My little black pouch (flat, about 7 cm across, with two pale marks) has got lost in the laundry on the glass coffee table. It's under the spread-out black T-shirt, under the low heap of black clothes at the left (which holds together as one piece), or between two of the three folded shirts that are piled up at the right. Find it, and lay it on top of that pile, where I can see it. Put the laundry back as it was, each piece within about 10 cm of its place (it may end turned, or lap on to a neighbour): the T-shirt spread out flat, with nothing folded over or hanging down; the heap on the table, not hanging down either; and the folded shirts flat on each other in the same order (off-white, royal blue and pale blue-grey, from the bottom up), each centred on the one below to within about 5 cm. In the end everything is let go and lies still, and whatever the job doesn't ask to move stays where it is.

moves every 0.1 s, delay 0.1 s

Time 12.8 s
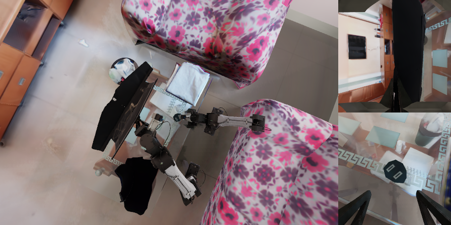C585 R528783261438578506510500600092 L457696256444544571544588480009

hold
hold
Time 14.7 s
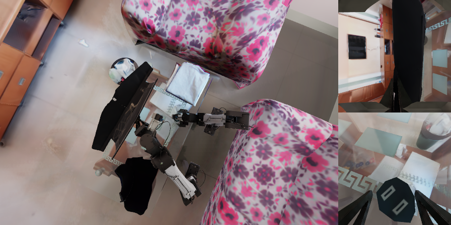C585 R514793263435576506509500600085 L457696256444544571544588480009

R506508502500500496494
R507508502500500496494
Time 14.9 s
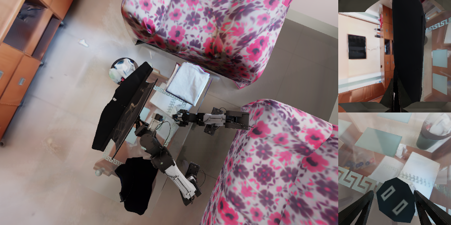C585 R514793263435576506509500600081 L457696256444544571544588480009

R506508502500500496494
R506508502500500496494
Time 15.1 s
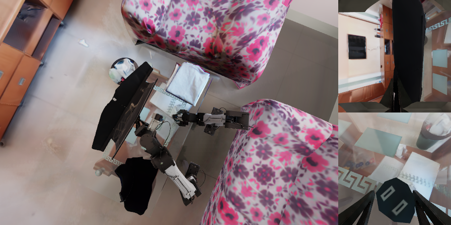C585 R513793263435576506509500600076 L457696256444544571544588480009

R507508502500500496494
R507508501500500496494
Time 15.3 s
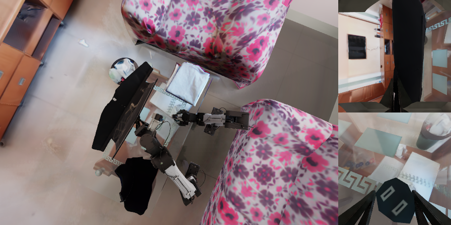C585 R513793263435575506509500600071 L457696256445544571544588480009

R507508501500500496494
R507508501500500496494
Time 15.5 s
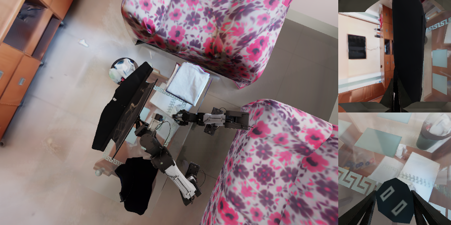C585 R513793263435575506509500600067 L457696256445544571544588480009

R507508501500500496494
R507507501500500496494
